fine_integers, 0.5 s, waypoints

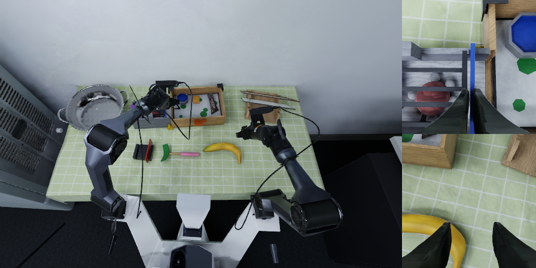R 277 -243 169, 52 11 -85, 22 -98 1, 35. L 436 122 123, 46 4 -89, 7 -100 -1, 4. Camera -142 -29 938, 46 -2 -89, 0 -100 2
27658,-24295,16879,-29535,-3316,-8463,3546,43551,12194,12337,-30211,-939,-7446,356

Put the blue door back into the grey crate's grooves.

27666,-24296,16876,-29530,-3346,-8468,3562,43643,12209,10975,-30299,-1064,-7528,0
